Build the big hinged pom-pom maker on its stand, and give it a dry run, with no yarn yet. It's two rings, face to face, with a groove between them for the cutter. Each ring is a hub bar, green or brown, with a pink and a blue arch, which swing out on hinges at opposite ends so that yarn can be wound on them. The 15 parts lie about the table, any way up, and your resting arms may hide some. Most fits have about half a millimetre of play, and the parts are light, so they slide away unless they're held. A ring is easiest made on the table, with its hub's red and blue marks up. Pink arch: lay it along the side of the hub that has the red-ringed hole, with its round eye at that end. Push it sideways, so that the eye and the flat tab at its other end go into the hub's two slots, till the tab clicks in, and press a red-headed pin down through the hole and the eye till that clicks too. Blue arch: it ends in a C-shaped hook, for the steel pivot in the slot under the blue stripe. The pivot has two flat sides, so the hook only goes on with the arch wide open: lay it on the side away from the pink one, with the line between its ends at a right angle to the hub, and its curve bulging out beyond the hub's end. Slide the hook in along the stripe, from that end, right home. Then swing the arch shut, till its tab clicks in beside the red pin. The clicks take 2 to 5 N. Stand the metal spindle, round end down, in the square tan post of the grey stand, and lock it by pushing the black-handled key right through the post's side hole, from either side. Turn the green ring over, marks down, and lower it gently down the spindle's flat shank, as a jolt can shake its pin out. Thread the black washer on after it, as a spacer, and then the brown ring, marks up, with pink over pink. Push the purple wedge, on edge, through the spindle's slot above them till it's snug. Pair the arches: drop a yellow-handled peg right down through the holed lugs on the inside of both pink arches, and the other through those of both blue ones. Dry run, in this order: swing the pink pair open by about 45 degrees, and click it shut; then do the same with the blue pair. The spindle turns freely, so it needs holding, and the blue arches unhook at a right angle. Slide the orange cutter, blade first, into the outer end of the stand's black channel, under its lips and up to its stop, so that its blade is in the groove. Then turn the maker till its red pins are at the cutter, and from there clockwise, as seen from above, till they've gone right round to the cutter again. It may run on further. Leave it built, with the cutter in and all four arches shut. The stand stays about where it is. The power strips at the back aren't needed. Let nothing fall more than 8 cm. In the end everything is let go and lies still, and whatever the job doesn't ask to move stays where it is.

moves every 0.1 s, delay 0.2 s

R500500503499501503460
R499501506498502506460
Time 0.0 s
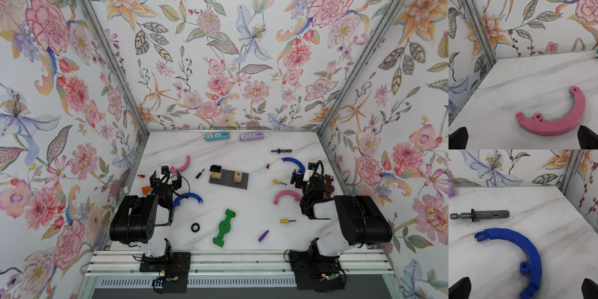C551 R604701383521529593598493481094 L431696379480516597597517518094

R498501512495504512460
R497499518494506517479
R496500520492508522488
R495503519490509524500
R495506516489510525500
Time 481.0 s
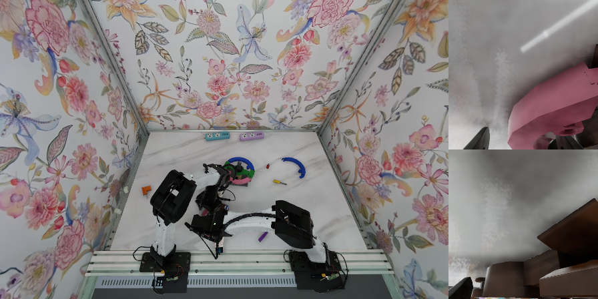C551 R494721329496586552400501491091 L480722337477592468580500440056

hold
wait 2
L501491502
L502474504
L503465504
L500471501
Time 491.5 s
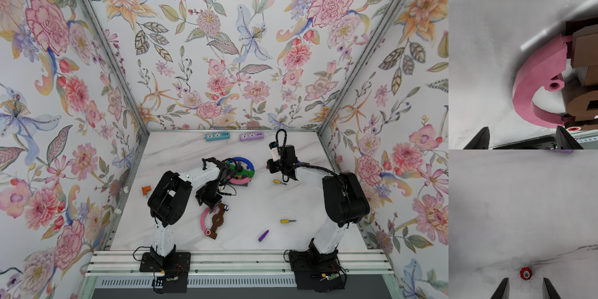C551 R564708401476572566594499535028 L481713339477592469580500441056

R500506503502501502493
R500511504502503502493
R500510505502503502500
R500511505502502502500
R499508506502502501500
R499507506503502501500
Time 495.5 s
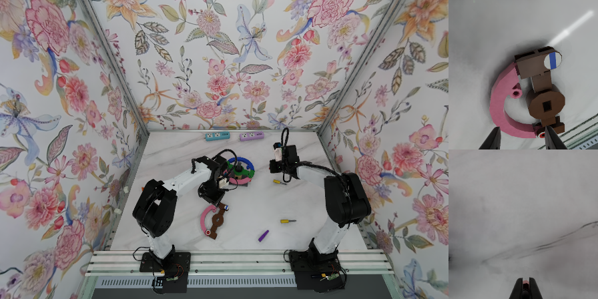C551 R566709398474577559596517520005 L492705341511598481579480443037

R501488475485510523496 L556484507510498470500
R500489473485510523495 L559484507510498469500
R499490472484510523496 L560483508511498468500
R499491470484510523495 L562482509511498467500
R499491471484510523495 L562480510512498467500
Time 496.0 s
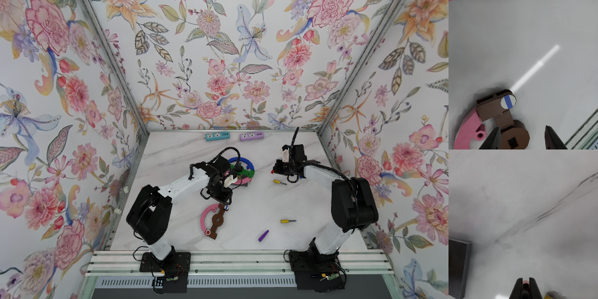C551 R568707390464580549591541500005 L507703344539592491573463442037

R499491470484510523495 L563478512512498466500
R498490470484510523495 L563476512513498466500
R498489471485510523495 L562476512513498465500
R498489471485510523495 L560477512513499465500
R498489471485509523495 L557480511513499466500
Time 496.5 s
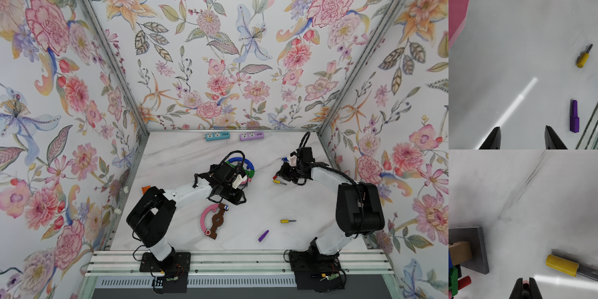C551 R570707381453579539577558475005 L525703346565576502562449440037

R497489471485509524495 L554480510513499466500
R497488471485509524495 L551477508513499465500
R496488471485510524495 L548474508514499464500
R496487472485510524495 L542472507515499464500
R497487472485510524495 L537470505515499464500
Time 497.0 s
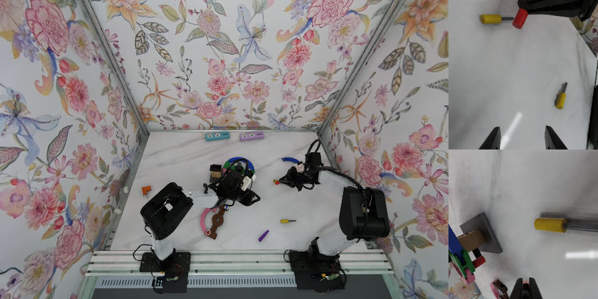C551 R572707371440573532556567452005 L542706349584553511547439436037

R497486473485510524495 L533468504515499466500
R497486473485509524495 L530466503514499469500
R495486479490506519495 L521465501512499476500
R495487482492505516495 L520463502510500481500
R494487484494504514495 L520462503509500484500
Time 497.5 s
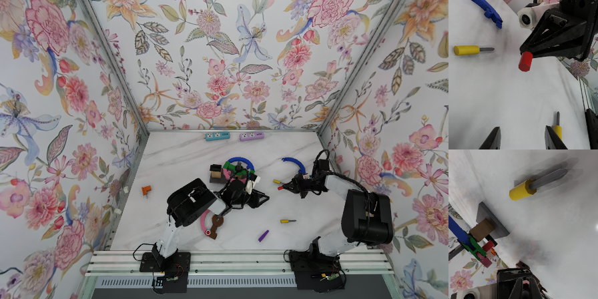C551 R574706363428564528532565431005 L553709351595527517531434431037

R496487486495504513495 L520468502508500487500
R496488487495503513495 L517478499505500490500
R496489488496503512495 L514484497504500493500
R496489488496503511495 L514484498504500493500
R496490488496503511495 L514484499504500493500
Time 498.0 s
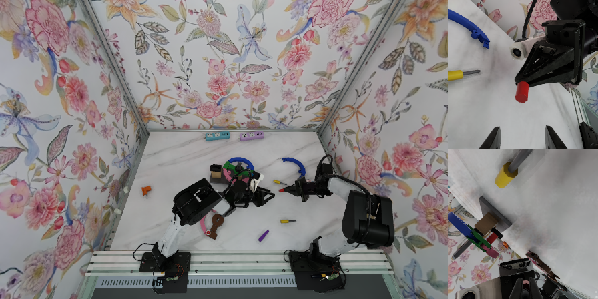C551 R574705359424559527521562424005 L558704353597517518525435428037

R497489489497503510495 L514486498504501494500
R497489492498502509495 L510487497503501494500
R496489493500501507495 L507488496503501495500
R495489495501500506495 L505488496503501495500
R496490495501500506495 L505488496503501495500
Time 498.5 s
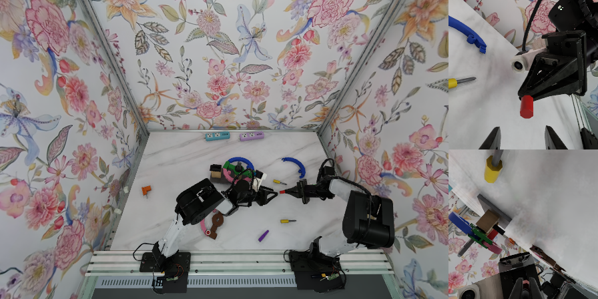C551 R575705356421555527513558420005 L562703354597515519524435427037

R496490495501500506495 L505488496503501495500
R496490495501500505495 L505488496503501495500
R496491496501500505495 L505488496503501495500
R496491496501500505495 L505488496502500495500
R496491496501499505495 L503490497502500496500
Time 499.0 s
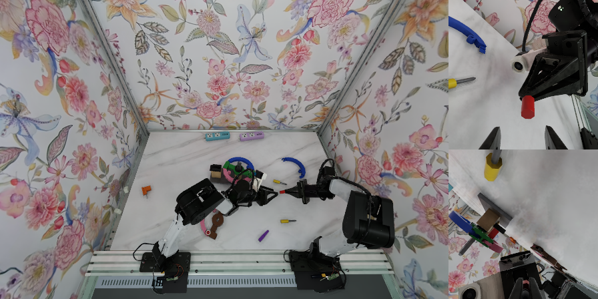C551 R574704356421554527512558420005 L562703354597515518523436427037

R496491495501499505495 L502492499502500497500
R496491496501499505495 L500494501
R496491496502499505495 L500495501
R497491497502499505495 L500495501
R497491497502499505495 L500495501
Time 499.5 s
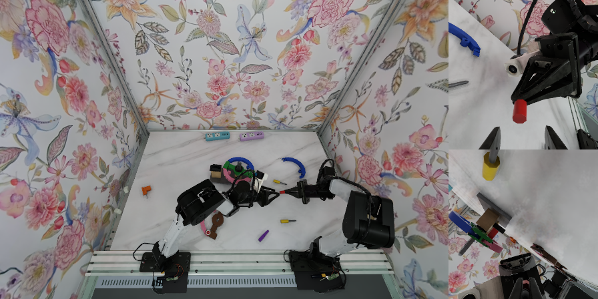C551 R574704356421554527512558419005 L563701353598512518521436426037

R497491497502499505495 L500496501
R497491497502499505495 L500496501
R497491497502499505495 L500496501
R497492498502499504495 L500496501
R497493498502499503495 L500496501
R498493499502500503495 L500496501
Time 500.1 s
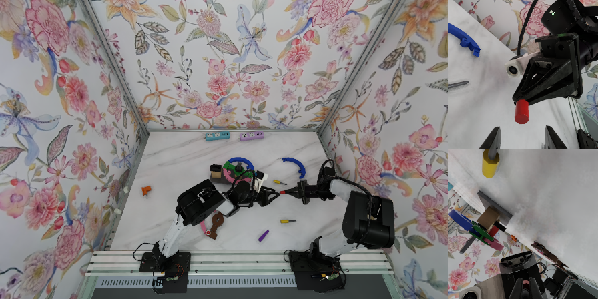C551 R574704356420553527511558419005 L563701353598512518521436426037

R498493499502500503495 L500497501
R498493499502500503495
R498493499502499502495
R498493499502499502495
R498494498502500502495
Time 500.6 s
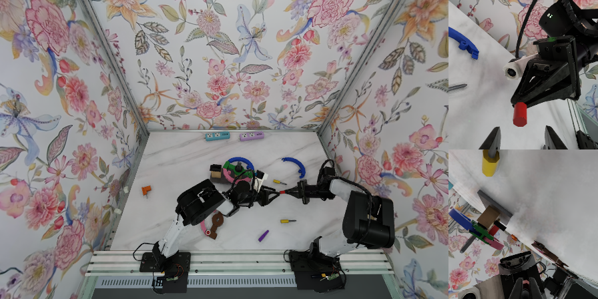C551 R574704356419553527511558419005 L563700353598511518521436426037

R498494499503500502495
R498494499503500502495
R499496499
R499496499
R499497499
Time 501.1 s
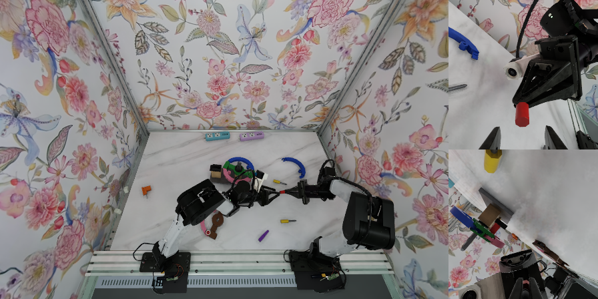C551 R574703355419552527510559420005 L563700353598511518521436426037

R499497499
R499497499
R499497499
R499497499
R499497499
R499497500
R499497500
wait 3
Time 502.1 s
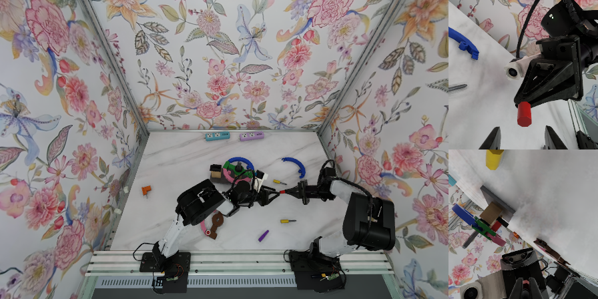C551 R574702355418550528509559420005 L563700353598511518521436426036

hold
L503501500
L506501499
L510502500
L513506498
L510508497
L508509498498501502500
L507509500497500502500
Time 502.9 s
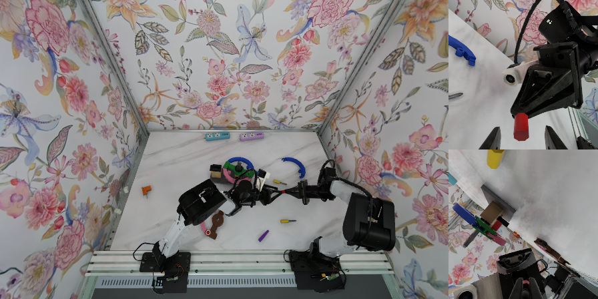C551 R573702355418550528509560420005 L566698354598508519520437425036

L507509500497500502500
L508511499497500503500
L508512499497501503500
L507512499497501503500
L505512498497500503500
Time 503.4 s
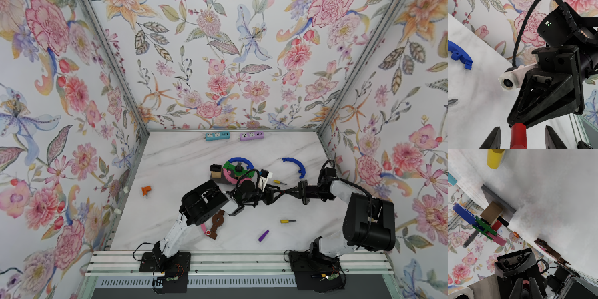C551 R573702355418550528509560420005 L569698354598507518519437424036

L504512498497500504500
L504511497497500504500
L503511498497501503500
L501511498497501503500
L501512498497501503500
